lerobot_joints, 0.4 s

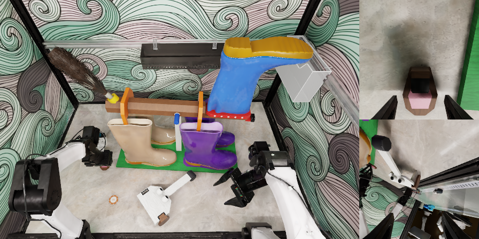R joints 0 62 55 -88 -42 48, 130 -192 183, -5 67 -74, -78 -49 -39, 66. L joints 0 96 54 -32 0 1, 338 311 28, 27 1 -96, 2 -100 0, 64. Camera -127 -56 888, 64 1 -77, 0 -100 -1
{"right_j1.pos": -0.5, "right_j2.pos": 61.9, "right_j3.pos": 55.0, "right_j4.pos": -88.1, "right_j5.pos": -41.6, "right_j6.pos": 47.8, "right_grip.pos": 70, "left_j1.pos": 0.5, "left_j2.pos": 96.4, "left_j3.pos": 54.4, "left_j4.pos": -32.5, "left_j5.pos": -0.3, "left_j6.pos": 0.8, "left_grip.pos": 68}

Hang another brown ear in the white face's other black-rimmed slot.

{"right_j1.pos": -0.5, "right_j2.pos": 61.9, "right_j3.pos": 55.0, "right_j4.pos": -88.1, "right_j5.pos": -41.6, "right_j6.pos": 47.8, "right_grip.pos": 72, "left_j1.pos": 0.5, "left_j2.pos": 98.5, "left_j3.pos": 53.1, "left_j4.pos": -29.6, "left_j5.pos": -0.3, "left_j6.pos": 0.8, "left_grip.pos": 62}
